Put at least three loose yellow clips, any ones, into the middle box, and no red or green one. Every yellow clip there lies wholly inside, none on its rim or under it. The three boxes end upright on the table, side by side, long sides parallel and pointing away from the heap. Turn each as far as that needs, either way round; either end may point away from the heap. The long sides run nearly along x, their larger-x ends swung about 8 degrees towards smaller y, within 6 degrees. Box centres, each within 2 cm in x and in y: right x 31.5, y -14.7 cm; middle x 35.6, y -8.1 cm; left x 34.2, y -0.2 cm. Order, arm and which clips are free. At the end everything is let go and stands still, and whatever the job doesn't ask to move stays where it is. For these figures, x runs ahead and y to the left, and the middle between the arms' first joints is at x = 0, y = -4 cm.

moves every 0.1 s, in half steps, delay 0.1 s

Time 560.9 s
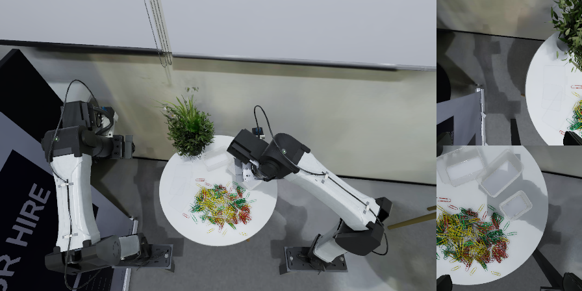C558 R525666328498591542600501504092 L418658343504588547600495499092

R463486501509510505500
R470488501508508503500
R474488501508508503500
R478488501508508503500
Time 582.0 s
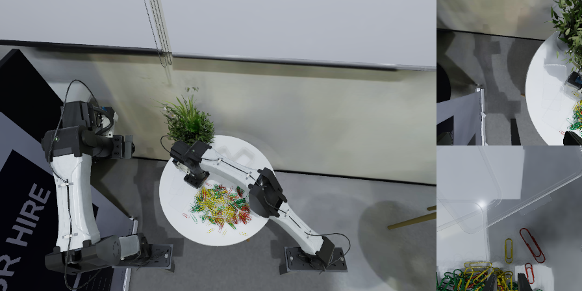C558 R478724344488599504554503584021 L418658343504588547600495499092

R509542505
R512544503495502494500
R518540501494502492500
R513536500496502495500
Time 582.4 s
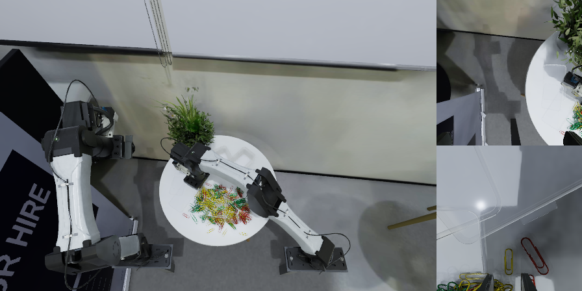C558 R477729344490599503554503584024 L418658343504588547600495499092

R510530502
R509528500
R507518501499500498500
R504516500500500500500
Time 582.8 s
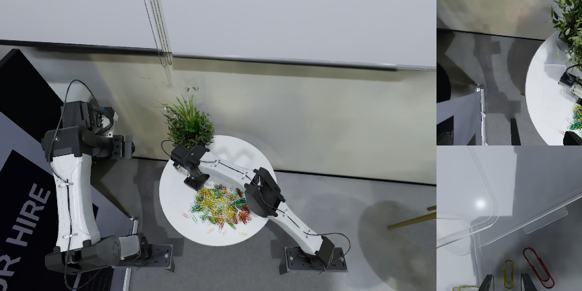C558 R477732344489599503554503584024 L418658343504588547600495499092

R503512503
R507510501
R505508502500502500500
R503506503
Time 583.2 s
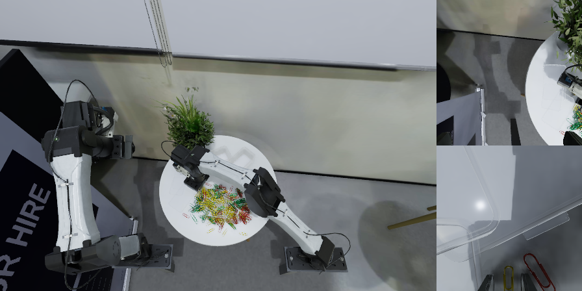C558 R477732345489599504553503584024 L418658343504588547600495499092

R505506502
R505506502
R505508502
R505508502
R505506502
R507506501
R507506501
R506508499
R506508499
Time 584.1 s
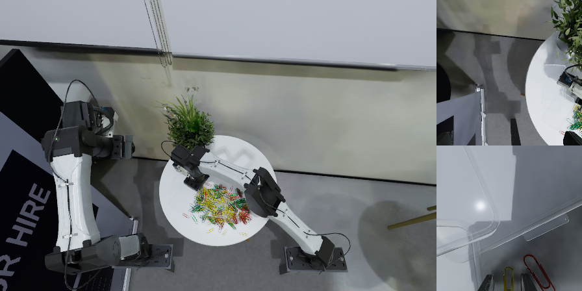C558 R476732345488599504553503584024 L418658343504588547600495499092

R506508499
R506506499
R506506499
R506508499
R506508499499500498476
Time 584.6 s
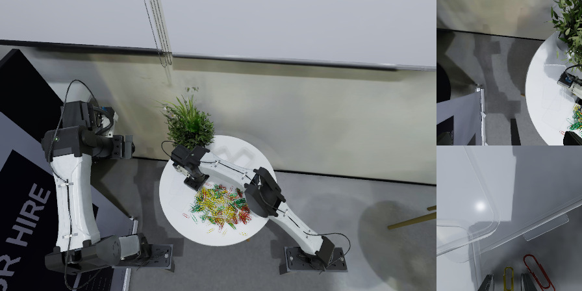C558 R476732345488599504553503584024 L418658343504588547600495499092

R505506497499500498476
R507508497498500496494
R507506497497500497495
R507506497497500497495
